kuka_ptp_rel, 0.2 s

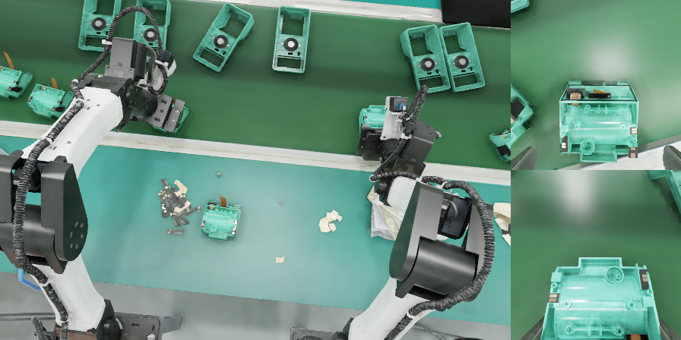R joints -13 118 53 29 -14 -10, 488 -304 28, 82 6 -57, 7 -100 0, 72. L joints -3 116 85 -36 5 15, 470 195 68, 39 -11 -92, -31 -95 -2, 93. Camera 66 -42 865, 33 2 -94, 9 -100 1

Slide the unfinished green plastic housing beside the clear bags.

R: PTP_REL {A1 -0.14, A2 0.02, A3 0.01, A4 -0.07, A5 -0.32, A6 -0.22}
R: GRIP(65.0)
L: GRIP(93.8)
